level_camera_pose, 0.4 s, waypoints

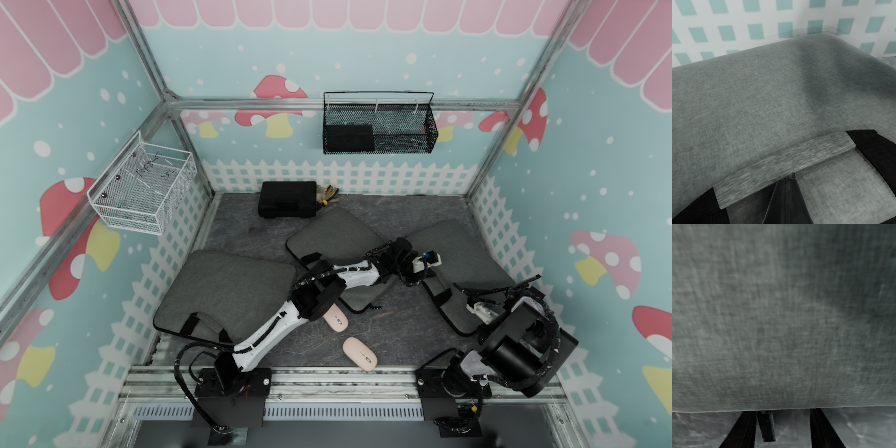R 484 883 262, 2 100 1, 92 -2 40, 33. L 349 854 468, 93 36 0, -2 5 -100, 0. Camera 896, 2 78 63, 100 -2 0
R621721315502600501592498540033 L587714367593536500498505400000

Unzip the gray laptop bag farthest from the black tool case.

R620719314501600499592500540032 L585721366591542500499502400000
